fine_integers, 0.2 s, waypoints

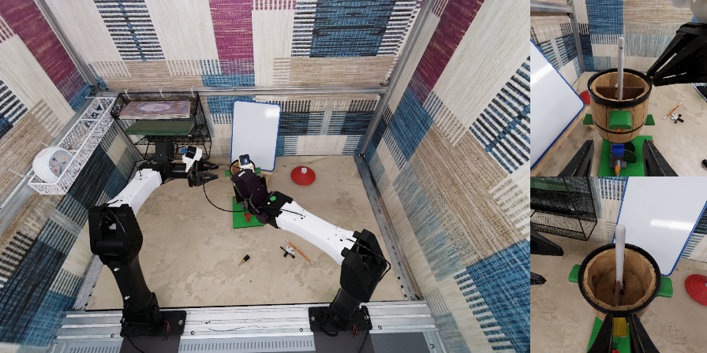R 390 -4 263, 85 22 -47, 26 -97 1, 11. L 443 114 250, 7 -99 -15, -100 -7 -1, 45. Camera -107 -65 902, 62 -1 -78, -2 -100 -1
39046,-379,26301,-25691,-3440,-15401,1138,44311,11429,24952,13739,-12898,11836,4496

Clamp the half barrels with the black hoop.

38850,-175,25501,-25758,-3333,-15417,0,44329,11419,25039,13735,-13051,11824,4584
